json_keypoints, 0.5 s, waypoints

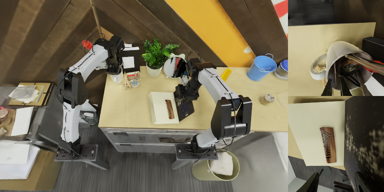R 248 -239 123, -3 25 -97, 4 -97 -25, 58. L 434 129 123, 19 4 -98, 98 -6 19, 15. Camera -158 -46 875, 49 0 -87, -1 -100 -1
{"right": {"points": [252.3, -269.2, 239.1, 246.4, -201.5, 132.7, 249.9, -277.3, 113.1]}, "left": {"points": [410.9, 124.1, 240.5, 451.3, 127.8, 126.2, 416.9, 130.0, 119.6]}}

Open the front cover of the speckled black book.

{"right": {"points": [244.0, -250.2, 240.0, 239.9, -183.7, 132.8, 245.3, -259.5, 114.2]}, "left": {"points": [411.4, 123.8, 234.0, 451.4, 128.3, 119.7, 418.5, 130.1, 113.2]}}
